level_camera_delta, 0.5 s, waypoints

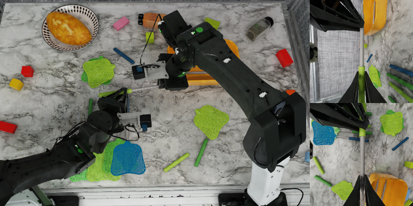R 31 705 331, -35 93 -4, -19 -3 98, 9. L -78 713 306, 34 28 90, 5 95 -32, 12. Camera 850, 2 93 36, 100 -2 0

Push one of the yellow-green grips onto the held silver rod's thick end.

R467499490499499503491 L506500498499503500496
